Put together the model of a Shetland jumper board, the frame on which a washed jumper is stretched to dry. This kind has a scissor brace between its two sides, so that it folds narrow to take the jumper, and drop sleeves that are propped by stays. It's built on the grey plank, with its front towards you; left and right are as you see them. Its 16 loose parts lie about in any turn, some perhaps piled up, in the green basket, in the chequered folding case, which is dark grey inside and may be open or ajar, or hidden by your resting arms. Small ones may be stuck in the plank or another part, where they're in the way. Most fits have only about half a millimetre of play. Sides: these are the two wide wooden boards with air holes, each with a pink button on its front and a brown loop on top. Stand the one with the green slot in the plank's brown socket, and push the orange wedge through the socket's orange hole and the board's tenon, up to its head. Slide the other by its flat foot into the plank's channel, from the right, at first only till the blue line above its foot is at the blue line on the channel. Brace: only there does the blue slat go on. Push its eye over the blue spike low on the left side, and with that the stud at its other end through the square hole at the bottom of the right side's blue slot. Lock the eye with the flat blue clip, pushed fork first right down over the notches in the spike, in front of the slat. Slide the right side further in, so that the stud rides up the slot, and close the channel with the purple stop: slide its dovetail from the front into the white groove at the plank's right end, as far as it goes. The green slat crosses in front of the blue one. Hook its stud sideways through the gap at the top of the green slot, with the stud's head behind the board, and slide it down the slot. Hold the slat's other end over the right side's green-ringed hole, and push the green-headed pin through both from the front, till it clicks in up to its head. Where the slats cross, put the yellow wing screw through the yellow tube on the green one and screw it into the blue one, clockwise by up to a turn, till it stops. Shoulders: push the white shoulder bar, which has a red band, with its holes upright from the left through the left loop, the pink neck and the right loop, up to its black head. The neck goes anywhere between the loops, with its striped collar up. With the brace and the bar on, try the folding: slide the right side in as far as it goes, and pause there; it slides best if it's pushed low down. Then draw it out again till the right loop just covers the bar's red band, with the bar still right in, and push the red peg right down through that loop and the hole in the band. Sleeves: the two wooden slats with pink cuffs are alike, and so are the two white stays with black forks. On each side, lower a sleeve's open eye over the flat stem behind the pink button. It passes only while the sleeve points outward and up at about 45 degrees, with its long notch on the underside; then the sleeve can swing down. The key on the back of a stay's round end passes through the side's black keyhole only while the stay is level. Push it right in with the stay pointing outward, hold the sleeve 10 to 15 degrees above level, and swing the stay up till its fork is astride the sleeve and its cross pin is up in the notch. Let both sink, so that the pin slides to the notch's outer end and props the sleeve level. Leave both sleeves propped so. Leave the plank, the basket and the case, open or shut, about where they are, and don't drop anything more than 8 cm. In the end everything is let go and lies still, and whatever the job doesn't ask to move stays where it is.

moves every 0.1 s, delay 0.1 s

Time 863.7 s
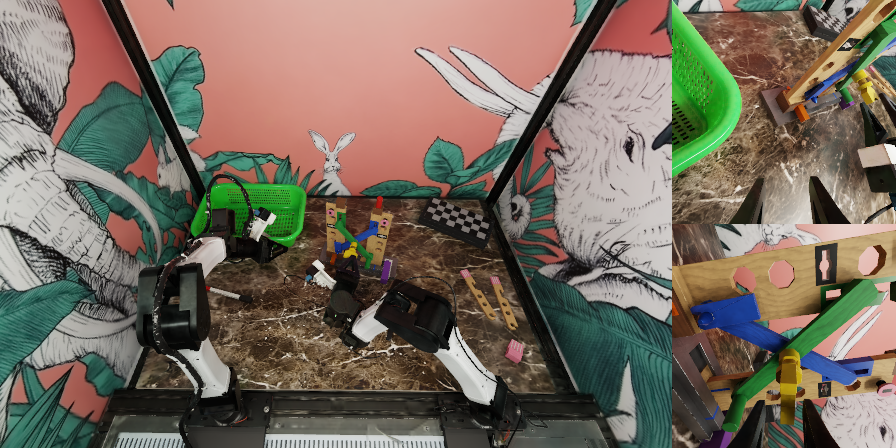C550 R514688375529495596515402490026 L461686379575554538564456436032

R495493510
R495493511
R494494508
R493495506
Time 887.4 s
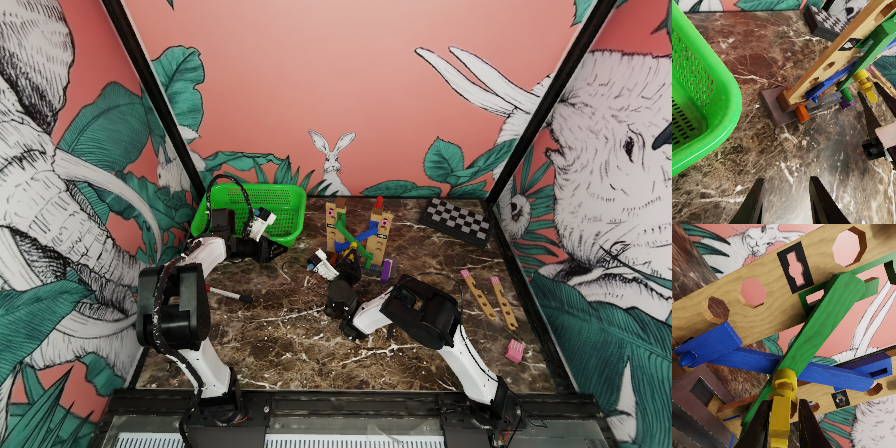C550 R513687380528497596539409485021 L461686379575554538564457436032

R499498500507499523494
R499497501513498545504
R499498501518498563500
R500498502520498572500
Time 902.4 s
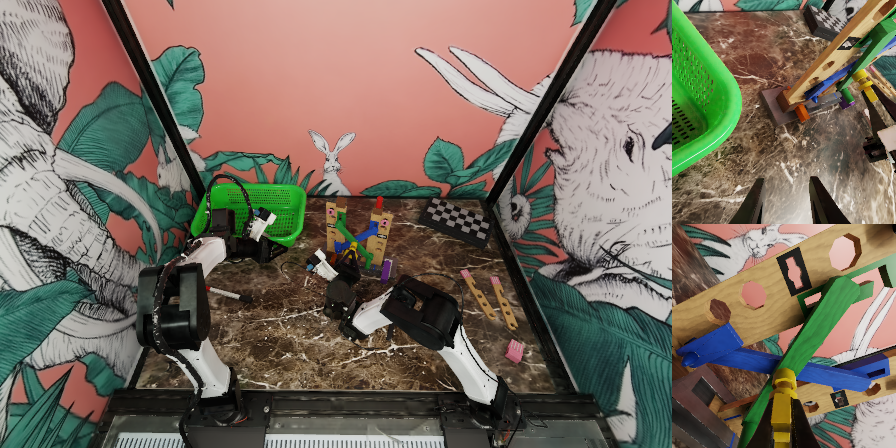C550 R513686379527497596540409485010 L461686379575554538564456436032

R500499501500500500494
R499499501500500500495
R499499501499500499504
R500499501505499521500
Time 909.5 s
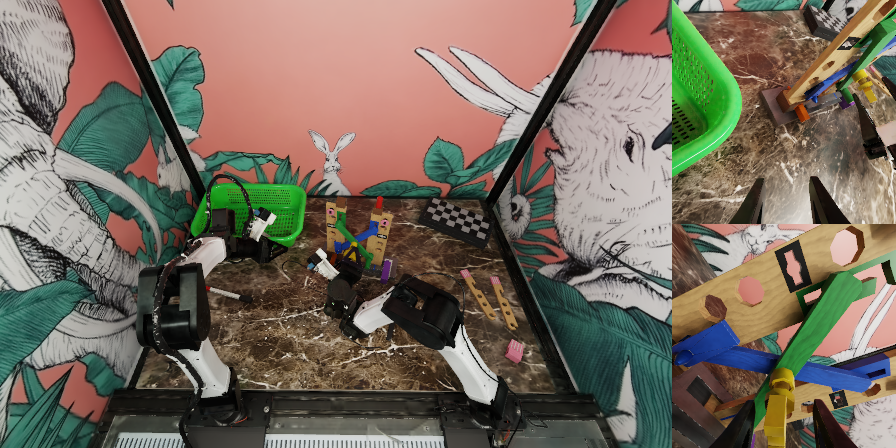C550 R513686379528497596538409486036 L461686379575554538564456436032

R497499499501499502488
R498500500501499502488
R499501500500499501488
R499501500500499501488
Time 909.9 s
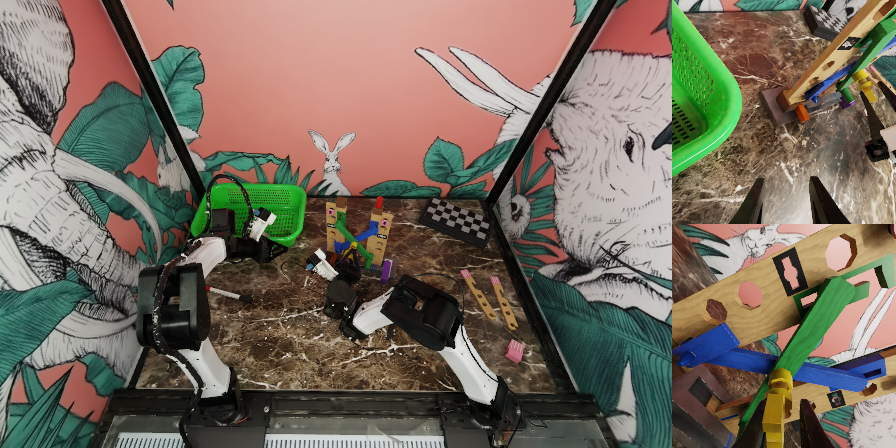C550 R513686379528496596539409485020 L461686379575554538564456436032

R499501500500500500490
R499502500500500500492
R499501500500500500494
R499501500500500500495
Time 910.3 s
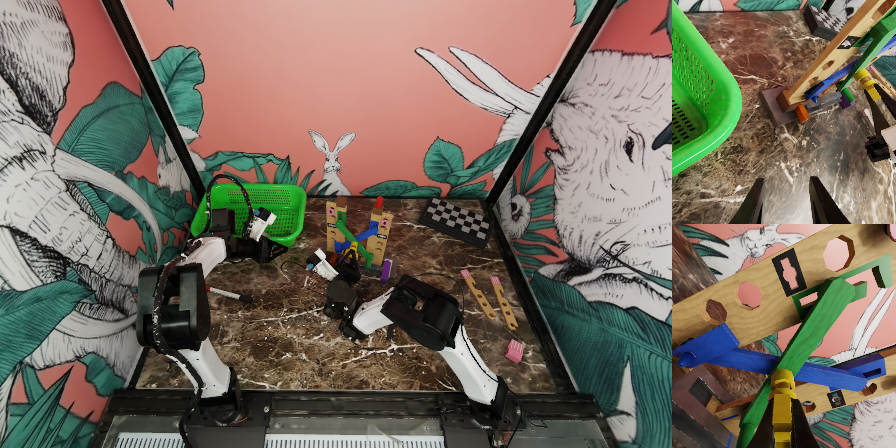C550 R513686379528496596539409485010 L461686379575554538564456436032

R499501500500500500495
R499501501506499522504
R499501502512498544500
R500501502517498562500
R500501503519498571500
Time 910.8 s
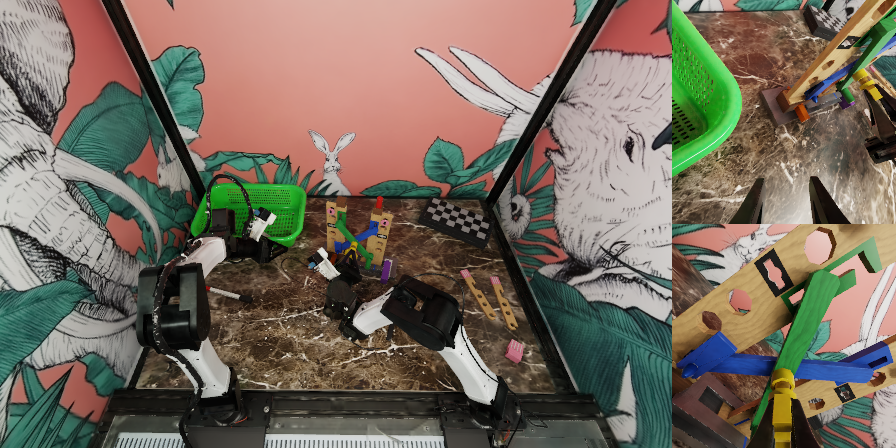C550 R513686379528496596564426479010 L461686379575554538564456436032

R500501503520498575500
R500501503521498577500
R500500503521498578500
R501501504521498578500
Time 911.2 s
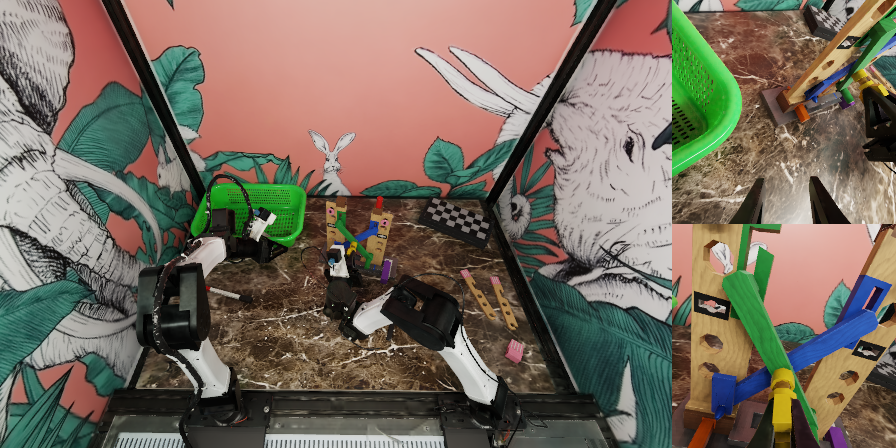C550 R513686379528497596594483471010 L461686379575554538564456436032

R501501504521498579500
R500501504521498578500
R500501504521498578500
R500501505521498578500
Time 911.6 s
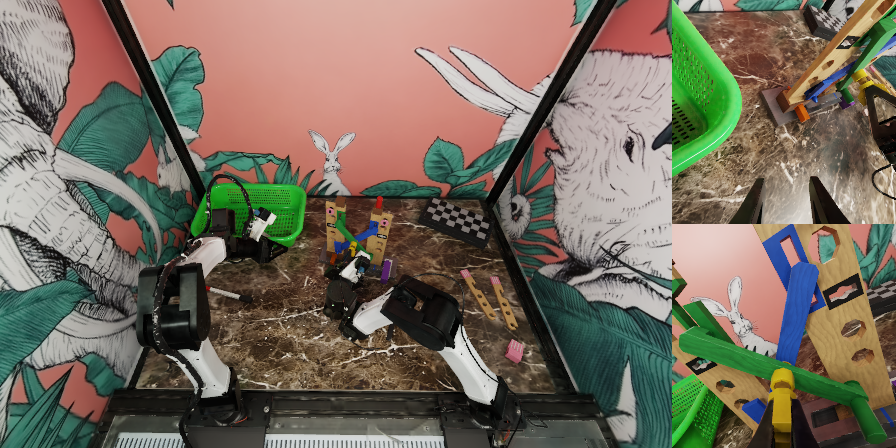C550 R512686379529498596572566479010 L461686379575554538564456436032

R500500505521498578500
R501500505521498577500
R501500505521498577500
R501500505521498577500
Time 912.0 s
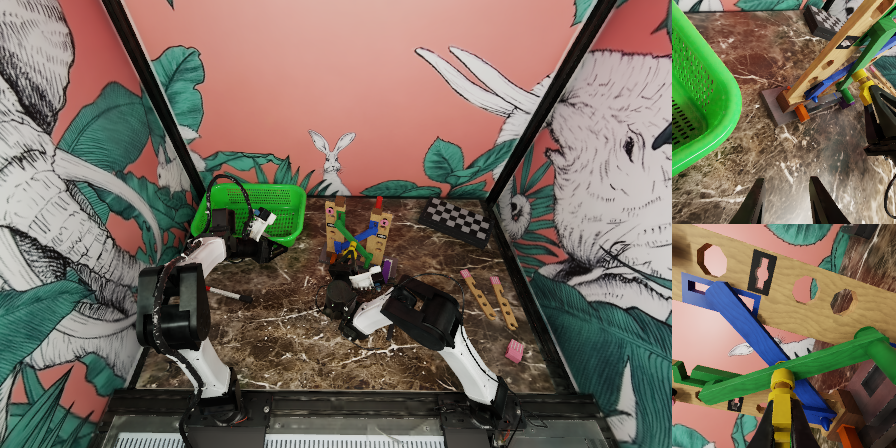C550 R512686379528499596516599496010 L461686379575554538564456436032

R500500505515498556500
R501500505509499534500
R501500505504499516500
R500500505502499507500
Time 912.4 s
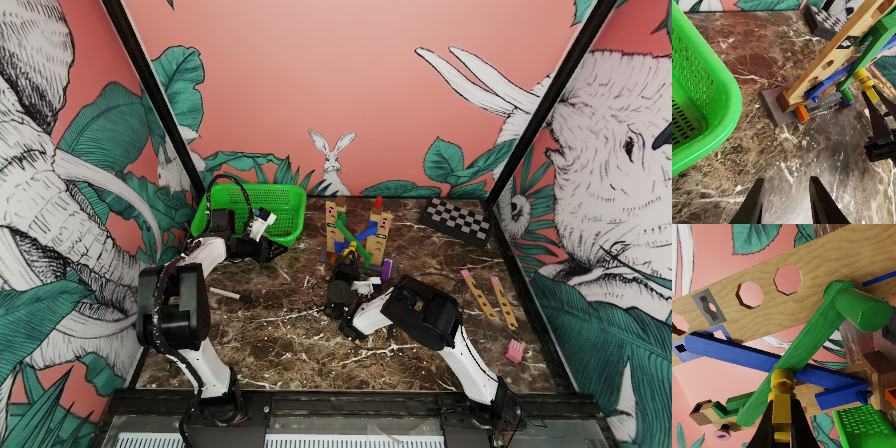C550 R512686379527500596463592511010 L461686379575554538564456436032

R500500505
R500500505
R499500504
R499500504
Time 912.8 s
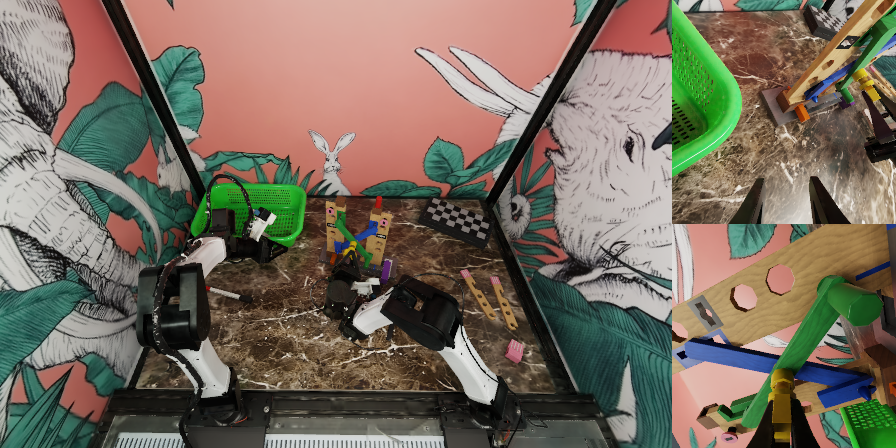C550 R512686379527500596458590512010 L461686379575554538564456436032

R499500503
R498500502
R498500502
R498500502
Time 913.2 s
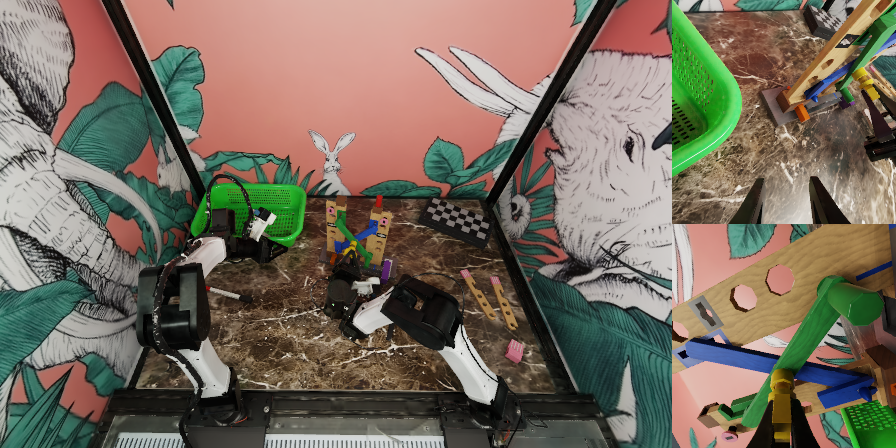C550 R512686379527499596458590512010 L461686379575554538564456436032

R498500502
R498500502
R498500502
R498500502
R498500501
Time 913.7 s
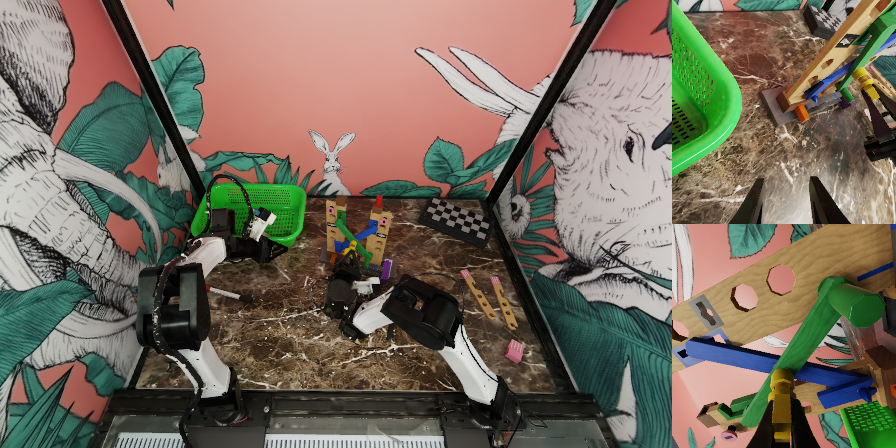C550 R512686380527500596459590512010 L461686379575554538564456436032

R498500501
R498500501
R499500501
R500500501500500500500
R500500501500500500540
R500500501500500500540
R503501499500502500526
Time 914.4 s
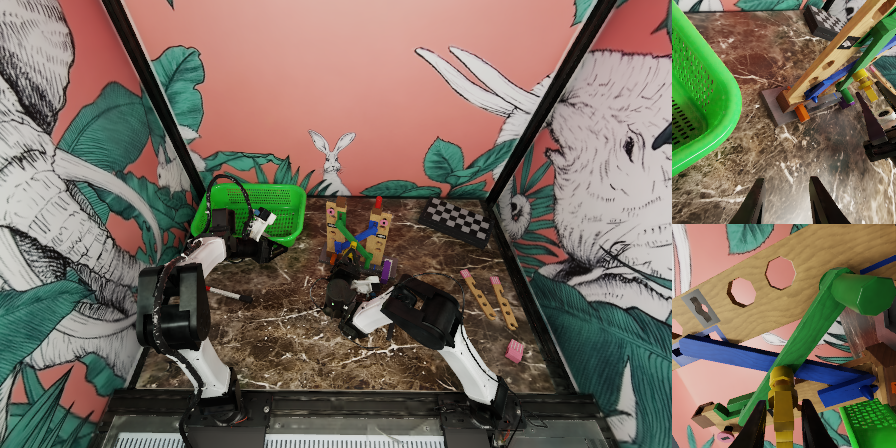C550 R510685381524499597458590511049 L461686379575554538564456436032

R507503496499504500500
R507503495499504500500
R507503495499504500500
R507503496499504500500
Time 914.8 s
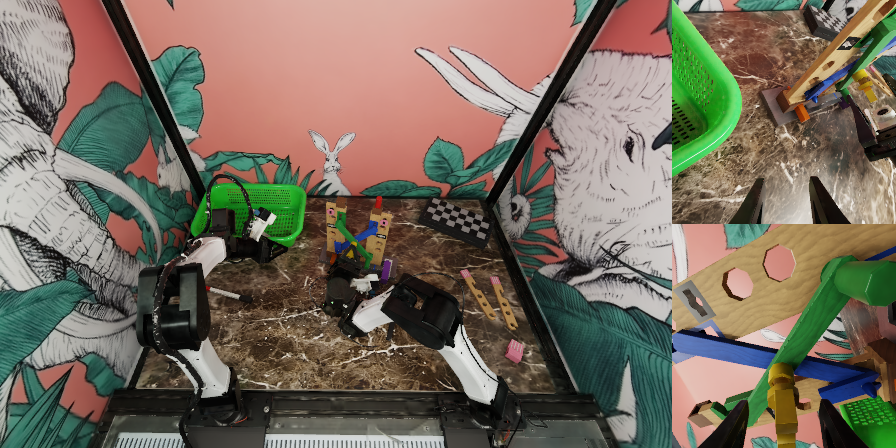C550 R510685381524499597459590511051 L461686379575554538564456436032

R506502497499503501500
R504502497494502479500
R502500498488502457500
R500498499483501439500
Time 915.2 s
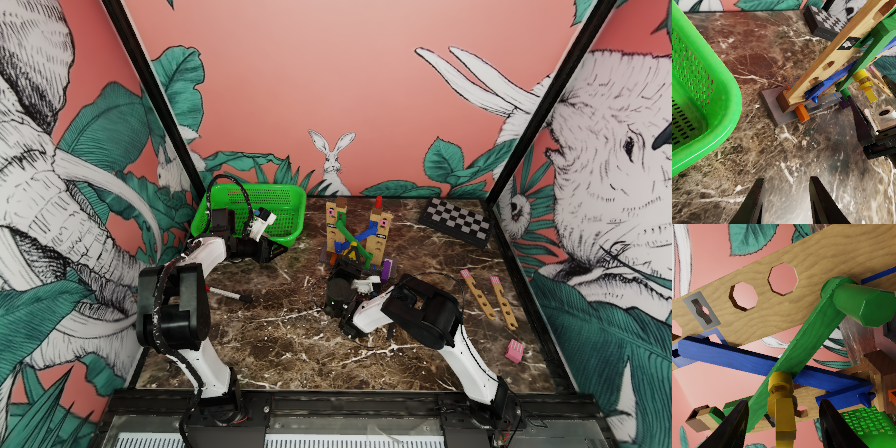C550 R512687380528500596467594509051 L461686379575554538564456436032

R499497499481501430500
R498497499480501425500
R498497499479501423500
R497497499479501422500
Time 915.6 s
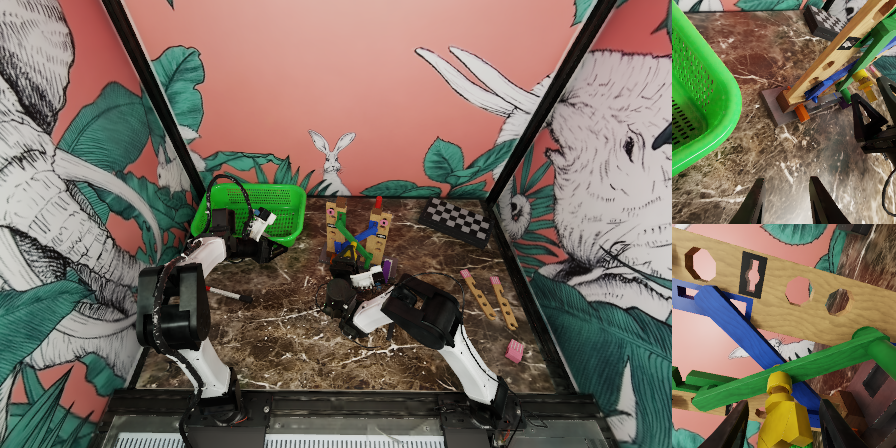C550 R513687380529500596530595491051 L461686379575554538564456436032

R497497498478501422500
R497497498478501421500
R497497498478501421500
R496496498479500421500
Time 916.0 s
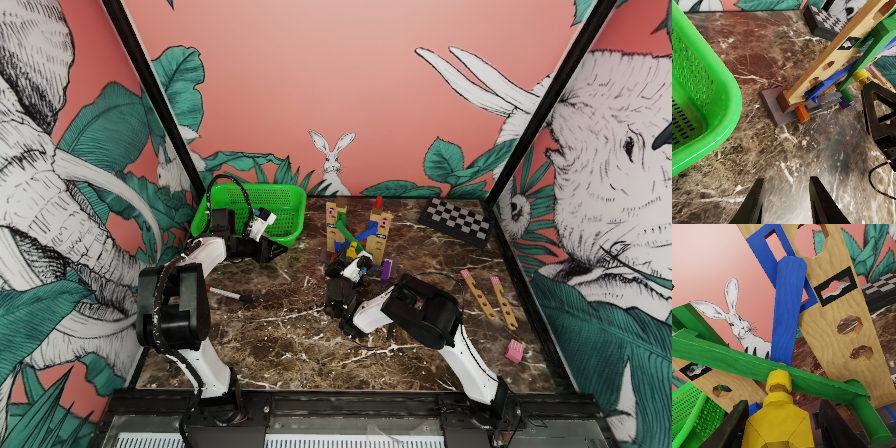C550 R513687380530499595589536473051 L461686379575554538564456436032

R496496498479500421500
R495496498479500422500
R495496497479500422500
R495496497479500423500
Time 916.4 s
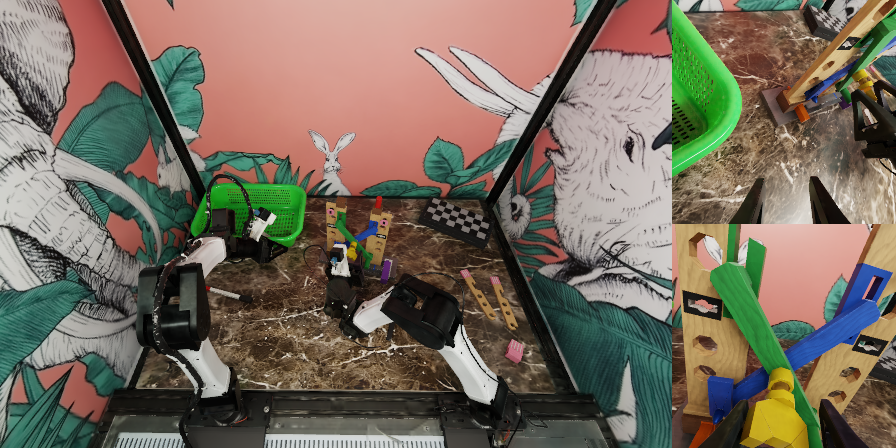C550 R513687380529498596590468471051 L461686379575554538564456436032

R495496497479500423500
R494496497485499444500
R494496497491499466500
R495495497496499484494
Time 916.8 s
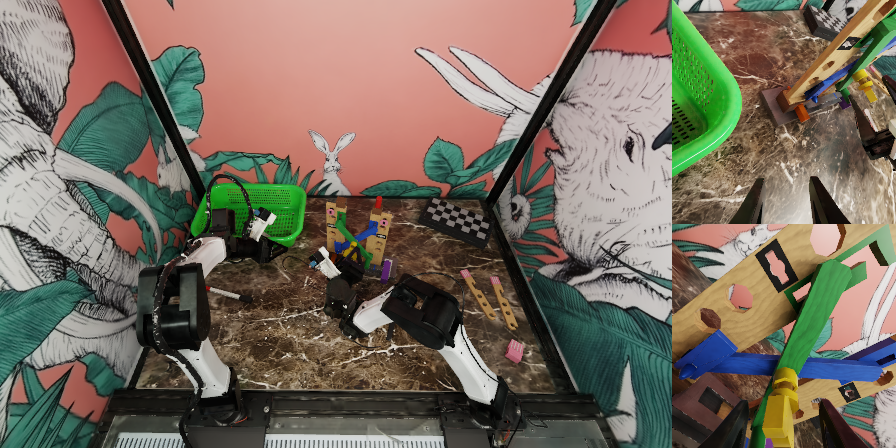C550 R514687380528497596549414483051 L461686379575554538564456436032

R495495497499498493494
R495495497500498498488
R495494497501498500488
R495494498502498502488
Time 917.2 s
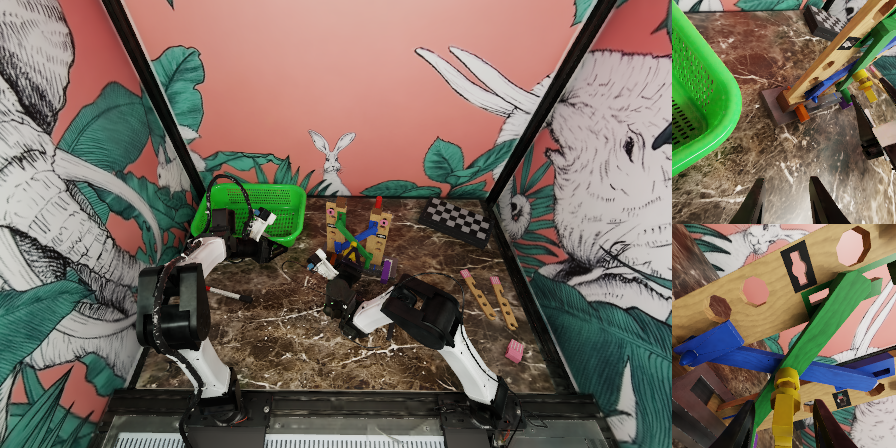C550 R513687380528498596538409486039 L461686379575554538564456436032

R497495499502499503488
R499495500502499503488
R499496500501500503488
R499497500501500502488
